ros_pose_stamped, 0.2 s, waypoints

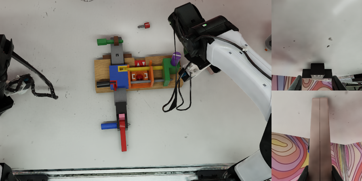R 339 -276 145, 33 -62 -71, 87 50 -3, 31. L 209 370 33, -31 37 -87, -77 -64 0, 44. Camera 0 0 854, 31 -5 -95, -3 -100 4
right_pose: {position: {x: 0.3389, y: -0.2762, z: 0.1449}, orientation: {x: 0.458, y: 0.803, z: -0.203, w: 0.323}}
right_gripper: {position: 0.0308}
left_pose: {position: {x: 0.2093, y: 0.3698, z: 0.0332}, orientation: {x: -0.877, y: 0.410, z: 0.228, w: 0.107}}
left_gripper: {position: 0.0438}

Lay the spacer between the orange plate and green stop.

right_pose: {position: {x: 0.3427, y: -0.2744, z: 0.1416}, orientation: {x: 0.466, y: 0.798, z: -0.194, w: 0.330}}
right_gripper: {position: 0.0000}
left_pose: {position: {x: 0.2039, y: 0.3762, z: 0.0201}, orientation: {x: -0.873, y: 0.415, z: 0.232, w: 0.110}}
